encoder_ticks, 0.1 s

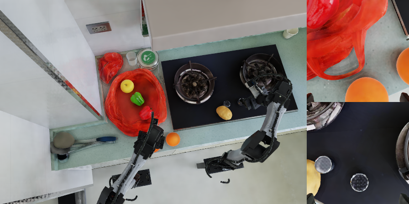R joints -42 97 80 -60 -30 -64, 320 -437 144, 49 23 -84, 43 -90 1, 92. L joints -42 66 47 -49 -7 -16, 202 108 101, 36 -16 -92, -40 -91 0, 93. Camera 32 111 1350, 28 -3 -96, -17 -99 -2
1567,3147,2961,1371,1706,1318,92,1576,2795,2580,1489,1972,1863,93

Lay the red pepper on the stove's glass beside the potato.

1563,3176,3008,1317,1699,1282,93,1601,2934,2700,1477,1882,1630,93
